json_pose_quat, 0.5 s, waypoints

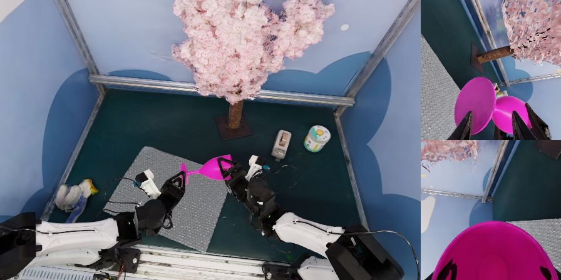R 293 -39 169, 76 62 -18, -1 -26 -97, 79. L 236 97 168, 94 -30 -16, 5 -34 94, 45. Camera -93 -13 896, 56 3 -83, 10 -99 3
{"right": {"position": [0.293, -0.039, 0.169], "rotation": [0.550, -0.722, 0.258, -0.330], "gripper": 0.079}, "left": {"position": [0.236, 0.097, 0.168], "rotation": [0.457, 0.679, 0.346, 0.458], "gripper": 0.045}}

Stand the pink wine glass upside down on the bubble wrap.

{"right": {"position": [0.327, -0.045, 0.198], "rotation": [0.606, -0.617, 0.362, -0.349], "gripper": 0.074}, "left": {"position": [0.240, 0.072, 0.203], "rotation": [0.550, 0.552, 0.444, 0.443], "gripper": 0.044}}
